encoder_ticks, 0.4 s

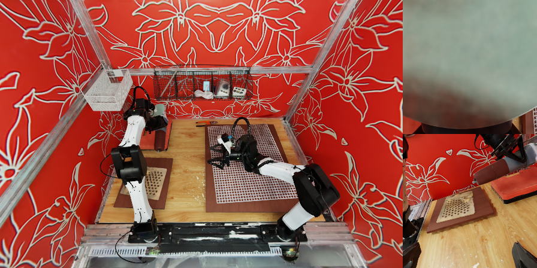R joints 30 93 49 28 -53 5, 300 20 200, 11 98 -17, 94 -16 -30, 94. L joints 6 121 115 -54 19 -6, 524 305 173, 51 -28 -81, 3 -94 35, 58. Camera -136 63 872, 65 1 -76, 0 -100 -1
2390,3107,2611,2361,1441,2106,94,2116,3421,3358,1432,2267,1976,58

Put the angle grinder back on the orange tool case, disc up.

2450,3115,2611,2253,1495,1854,94,2135,3558,3536,1335,2167,2062,18
